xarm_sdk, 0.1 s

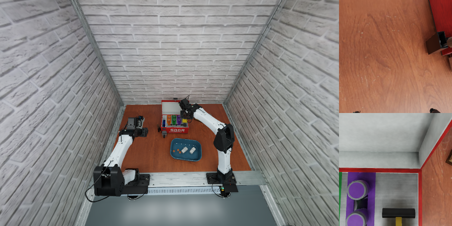R 441 -80 167, 49 -2 -87, -4 -100 0, 49. L 314 262 150, 56 -18 -81, -19 -98 8, 56. Camera -124 69 906, 63 -1 -77, -2 -100 0
right.set_servo_cartesian([441.3, -80.5, 167.5, -179.9, -29.7, -2.1])
right.set_gripper_position(444)
left.set_servo_cartesian([314.4, 261.7, 150.2, 174.5, -35.3, -8.1])
left.set_gripper_position(506)

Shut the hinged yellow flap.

right.set_servo_cartesian([456.7, -80.6, 141.5, -180.1, -29.6, -2.3])
right.set_gripper_position(454)
left.set_servo_cartesian([314.5, 261.6, 150.4, 174.4, -35.4, -8.1])
left.set_gripper_position(509)
